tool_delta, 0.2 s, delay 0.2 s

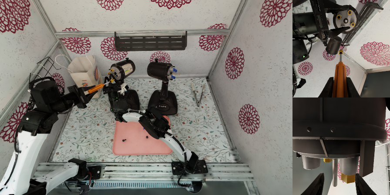R -231 560 580, -22 -59 78, -70 65 30, 49. L -254 472 415, 59 28 76, -30 -79 53, 20. Camera 894, -2 79 61, 100 3 0

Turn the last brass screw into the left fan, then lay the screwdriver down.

R503492499506497504501 L500500500500500500480
